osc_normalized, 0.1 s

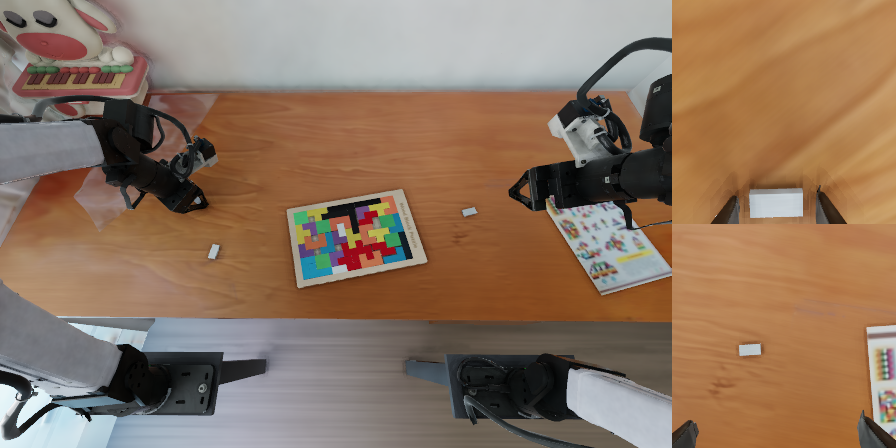R 310 -343 151, 44 9 -89, 19 -98 -1, 92. L 364 315 15, 20 -17 -97, -63 -77 1, 41. Camera 53 -1 558, 42 1 -91, 1 -100 0

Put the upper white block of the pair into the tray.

[0.000, 0.000, 0.000, 0.000, 0.000, 0.000, -0.99, -0.003, -0.007, -0.004, -0.006, 0.000, -0.016, 0.50]
